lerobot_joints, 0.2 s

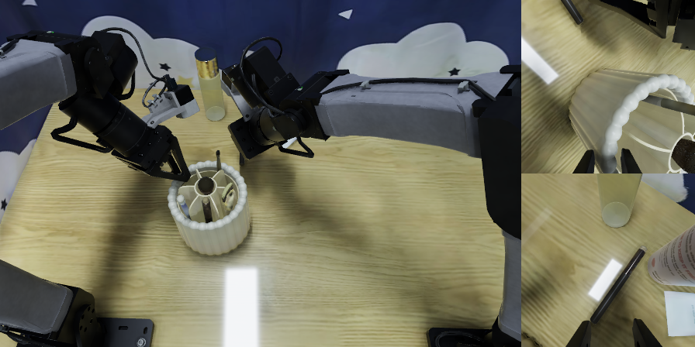R joints 50 118 86 -23 7 9, 353 78 74, 46 36 -81, 61 -79 -1, 36. L joints -9 87 63 -65 34 23, 240 183 117, -8 -54 -84, -50 -70 50, 24. Camera -73 36 616, 53 2 -85, 3 -100 -1
{"right_j1.pos": 49.7, "right_j2.pos": 117.6, "right_j3.pos": 86.5, "right_j4.pos": -22.6, "right_j5.pos": 6.9, "right_j6.pos": 9.3, "right_grip.pos": 40, "left_j1.pos": -8.9, "left_j2.pos": 87.2, "left_j3.pos": 63.0, "left_j4.pos": -65.1, "left_j5.pos": 33.9, "left_j6.pos": 23.2, "left_grip.pos": 26}

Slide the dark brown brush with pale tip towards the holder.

{"right_j1.pos": 49.7, "right_j2.pos": 117.8, "right_j3.pos": 86.8, "right_j4.pos": -24.2, "right_j5.pos": 6.9, "right_j6.pos": 9.4, "right_grip.pos": 39, "left_j1.pos": -8.9, "left_j2.pos": 87.2, "left_j3.pos": 63.0, "left_j4.pos": -65.1, "left_j5.pos": 33.9, "left_j6.pos": 23.2, "left_grip.pos": 21}
